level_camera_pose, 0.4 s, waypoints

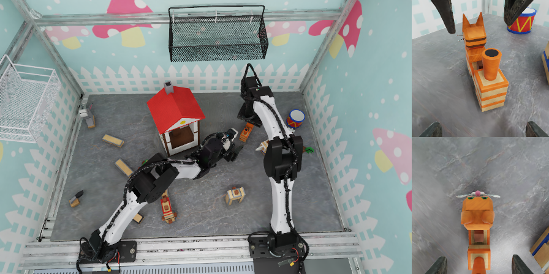R 209 883 605, 11 97 23, 88 1 -47, 61. L 143 951 542, 68 30 67, 70 0 -72, 76. Camera 986, 1 86 51, 100 -2 0
R552721401511597523588501453061 L536738385568530567570500428076

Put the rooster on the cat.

R572714396504598519600497494062 L536738385568530567570500428077
